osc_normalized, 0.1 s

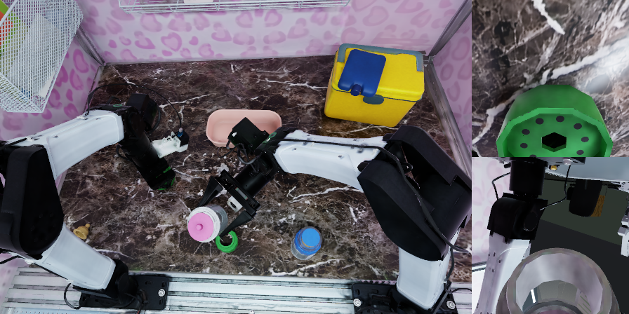R 138 89 150, -69 70 -17, -68 -72 -14, 66. L 290 269 40, -2 1 -100, -76 -65 1, 92. Camera -4 -8 699, 46 9 -88, 4 -100 -8

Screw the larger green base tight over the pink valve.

[0.000, 0.000, 0.000, 0.000, 0.000, 0.000, 0.48, 0.000, -0.001, -0.017, 0.000, 0.000, 0.000, -1.00]
